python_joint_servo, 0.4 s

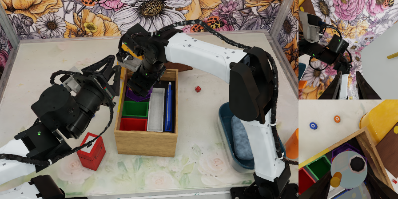R joints 44 119 107 -58 4 -10, 354 28 131, 28 18 -94, 79 -60 12, 76. L joints -52 42 29 22 -21 -105, 234 102 348, 85 -51 15, 4 34 94, 32. Camera -240 47 813, 61 -4 -79, -6 -100 0
right.servo_j([0.774, 2.086, 1.868, -1.007, 0.066, -0.178])
right.gripper.move(0.076)
left.servo_j([-0.916, 0.727, 0.506, 0.388, -0.368, -1.824])
left.gripper.move(0.032)

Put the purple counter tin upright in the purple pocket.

right.servo_j([0.777, 2.109, 1.855, -0.988, 0.057, -0.172])
right.gripper.move(0.035)
left.gripper.move(0.033)
